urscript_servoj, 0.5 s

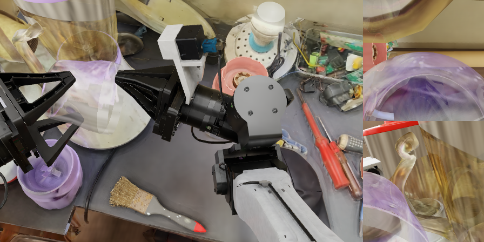R joints 15 101 53 61 -63 25, 375 113 267, 20 97 10, 96 -17 -24, 5. L joints 36 71 53 -17 77 -52, 322 172 281, 73 -67 -14, 5 -14 99, 94. Camera 123 -1 666, 45 6 -89, 14 -99 0
servoj([0.2536, 1.7709, 0.9284, 1.0582, -1.1047, 0.4334]) # right
rq_move(242) # right
servoj([0.6310, 1.2408, 0.9247, -0.3052, 1.3363, -0.9003]) # left
rq_move(2) # left

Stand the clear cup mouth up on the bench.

servoj([0.1673, 1.7434, 1.0272, 0.6734, -1.2555, 0.0359]) # right
rq_move(255) # right
servoj([0.8117, 1.3303, 1.1536, -1.0306, 1.3975, -0.3133]) # left
rq_move(0) # left
